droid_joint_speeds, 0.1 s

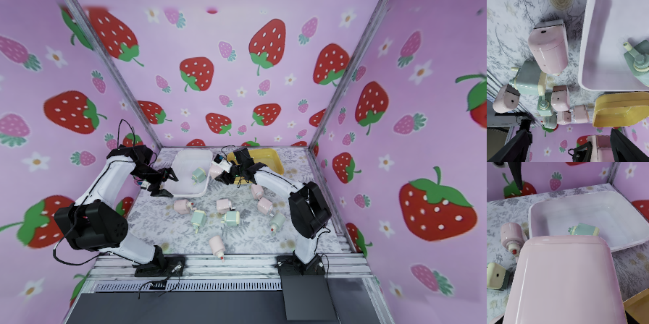R joints 35 107 81 -13 -33 -22, 371 62 193, 23 82 -52, 96 -28 -2, 57. L joints 8 96 89 -87 27 -80, 292 273 200, 0 -47 -88, 100 -2 1, 79. Camera -53 -57 801, 64 0 -77, -1 -100 0

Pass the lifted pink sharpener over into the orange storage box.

[-0.23, 0.37, 0.36, 0.19, 0.94, 0.68, 0.83, 0.67, 0.20, -0.84, 0.50, -0.13, 0.61, 0.11]
